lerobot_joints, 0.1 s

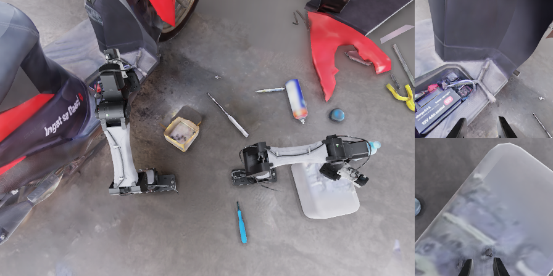R joints -89 72 74 -69 20 42, -47 -504 221, -32 -37 -87, -72 70 -3, 21. L joints 0 77 111 -68 0 -8, 336 236 426, 82 1 -57, 9 -99 12, 32. Camera -164 -5 1298, 27 -2 -96, -8 -100 0
{"right_j1.pos": -88.8, "right_j2.pos": 72.0, "right_j3.pos": 73.8, "right_j4.pos": -68.7, "right_j5.pos": 20.0, "right_j6.pos": 42.2, "right_grip.pos": 23, "left_j1.pos": 0.4, "left_j2.pos": 76.7, "left_j3.pos": 110.8, "left_j4.pos": -67.6, "left_j5.pos": 0.4, "left_j6.pos": -8.5, "left_grip.pos": 35}

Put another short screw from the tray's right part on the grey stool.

{"right_j1.pos": -78.9, "right_j2.pos": 72.9, "right_j3.pos": 79.5, "right_j4.pos": -76.5, "right_j5.pos": 20.8, "right_j6.pos": 47.4, "right_grip.pos": 18, "left_j1.pos": 0.4, "left_j2.pos": 76.7, "left_j3.pos": 110.8, "left_j4.pos": -67.6, "left_j5.pos": 0.4, "left_j6.pos": -8.5, "left_grip.pos": 35}
